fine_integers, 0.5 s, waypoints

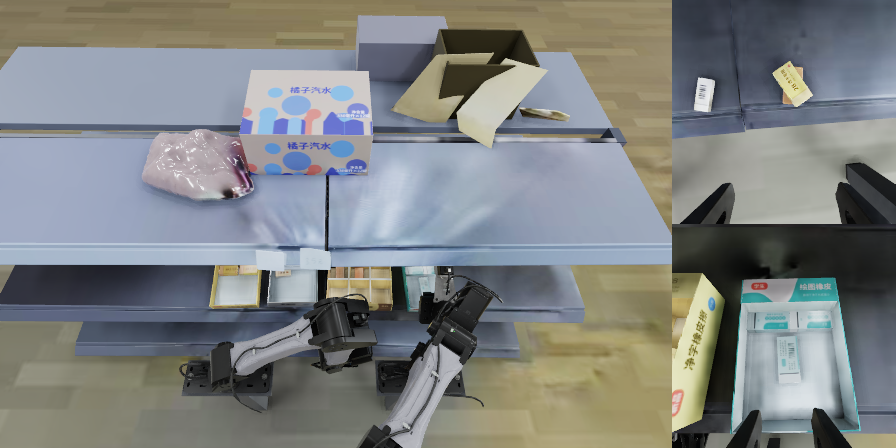R 179 -270 91, 70 0 -71, 0 -100 0, 35. L 125 -47 -239, 36 -12 -93, -9 -99 9, 70. Camera -169 -17 971, 54 -1 -84, 0 -100 1
17917,-27030,9061,-29065,49,-11891,3453,12466,-4737,-23854,29786,-1053,5646,6956

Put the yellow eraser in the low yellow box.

17906,-27022,9049,-29046,48,-11898,3442,17444,-5610,-27509,30486,2042,8841,6942
